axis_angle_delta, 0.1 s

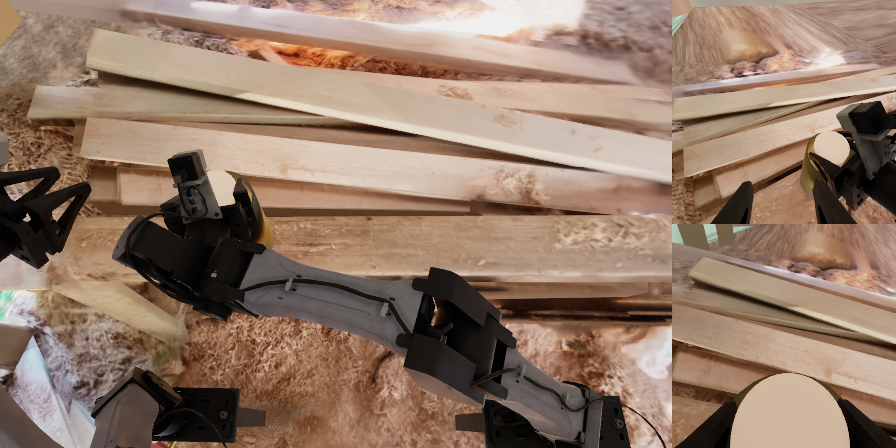R 308 214 188, 92 13 -38, 16 -99 3, 73. L 239 341 331, 85 -40 -35, -44 -90 -3, 45. Camera -8 -5 763, 41 6 -91, 2 -100 -5

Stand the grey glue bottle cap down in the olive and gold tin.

right position: -1.0 -0.1 0.4; rotation: -0.41 0.22 0.89 0.8; gripper: 7.5
left position: 0.0 0.0 0.0; gripper: 4.6
